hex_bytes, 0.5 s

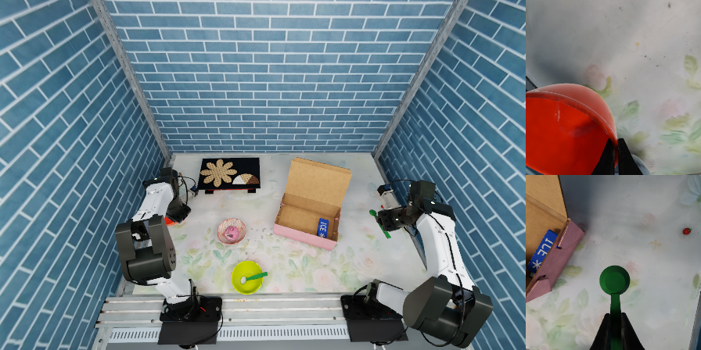R 432 715 390, -10 90 42, 97 0 25, 11. L -325 783 430, -14 99 9, 85 16 -51, 5. Camera 889, 1 77 64, 100 -1 0

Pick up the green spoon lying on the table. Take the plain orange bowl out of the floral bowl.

8038057FC7F480E7FDFFF8037FA7FC8018067FAFFF
